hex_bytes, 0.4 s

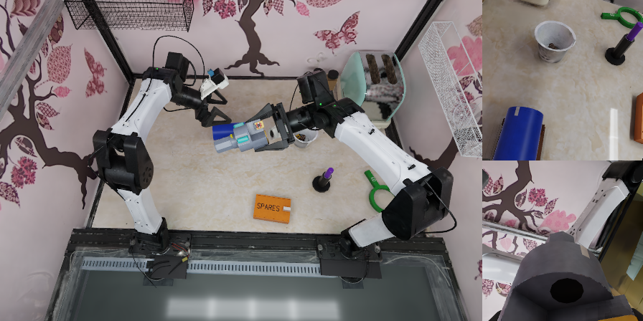R 26 553 361, -95 21 -24, 31 36 -88, 73. L -64 635 507, 84 54 2, 16 -21 -96, 93. Camera 875, -2 89 46, 100 2 0

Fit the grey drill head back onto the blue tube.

800800800800800800AA36846709AA869677930004
